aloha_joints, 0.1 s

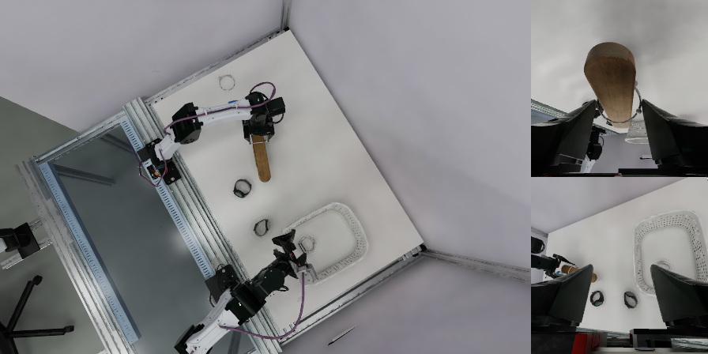R joints 13 56 72 -37 7 26, 302 -240 350, 93 9 -36, -6 -93 -37, 85. L joints -12 127 109 -75 6 -78, 395 172 85, -5 -10 -99, 92 -40 -1, 68. Camera 246 -106 1397, 7 10 -99, 86 -51 1
[-0.204, 2.219, 1.902, -1.303, 0.104, -1.362, 0.80, 0.230, 0.986, 1.252, -0.648, 0.128, 0.462, 1.00]

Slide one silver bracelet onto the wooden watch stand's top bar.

[-0.225, 2.221, 1.898, -1.320, 0.096, -1.393, 0.63, 0.230, 0.986, 1.252, -0.648, 0.128, 0.462, 1.00]
